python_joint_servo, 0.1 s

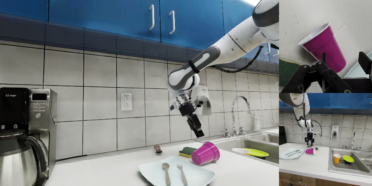R joints -38 38 47 -92 -34 91 -49, 562 -64 260, -41 -18 -89, -82 49 28, 62. Camera 14 457 417, 93 -35 8, -35 -94 -2
arm.servo_j([-0.670, 0.663, 0.815, -1.606, -0.586, 1.583, -0.849])
arm.gripper.move(0.062)

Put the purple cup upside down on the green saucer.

arm.servo_j([-0.621, 0.577, 0.811, -1.750, -0.756, 1.645, -0.842])
